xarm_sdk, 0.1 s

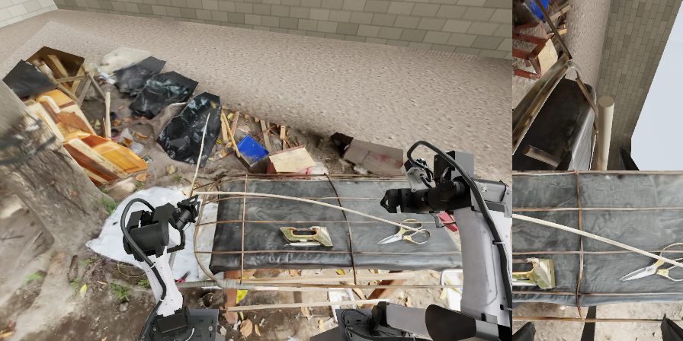R 280 -354 302, 47 1 -88, -1 -100 -2, 92. L 467 341 32, 92 -30 -25, 28 6 96, 31. Camera -68 70 872, 64 1 -76, 0 -100 -1
right.set_servo_cartesian([280.1, -353.8, 302.4, -178.8, -28.0, -1.1])
right.set_gripper_position(850)
left.set_servo_cartesian([467.4, 340.5, 32.3, 104.5, 8.2, 73.9])
left.set_gripper_position(288)

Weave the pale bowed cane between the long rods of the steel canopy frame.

left.set_servo_cartesian([476.9, 339.4, 38.4, 103.0, 9.1, 72.7])
left.set_gripper_position(280)
